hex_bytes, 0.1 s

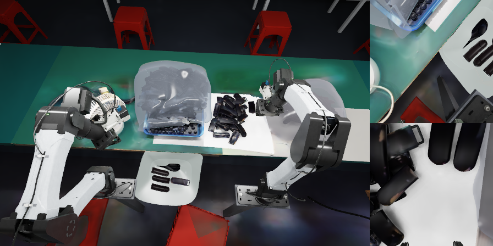R 356 737 475, -5 98 21, 100 4 5, 38. L -236 631 304, 32 91 25, 62 0 -79, 41. Camera 842, 2 87 50, 100 -2 0

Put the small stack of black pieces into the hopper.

8788578637D07EF8719AF8008008008008008008DB
